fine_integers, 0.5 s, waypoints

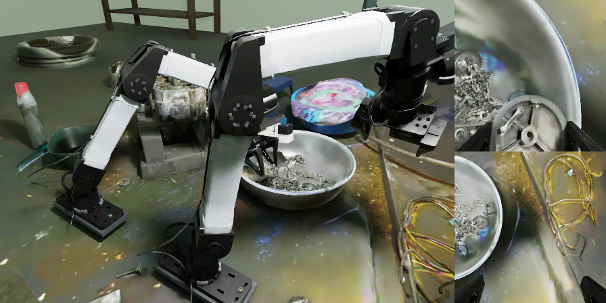R 295 -447 289, 48 -8 -87, -17 -98 -1, 95. L 322 -178 117, -17 -60 -78, -98 8 16, 73. Camera -295 -432 565, 73 45 -52, 53 -85 0
29481,-44672,28900,29952,-2651,7743,9460,32219,-17786,11669,17565,-18141,4331,7315

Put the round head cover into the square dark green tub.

29489,-44682,28907,29955,-2641,7729,9460,28531,-4042,22109,24016,-12911,7637,6733
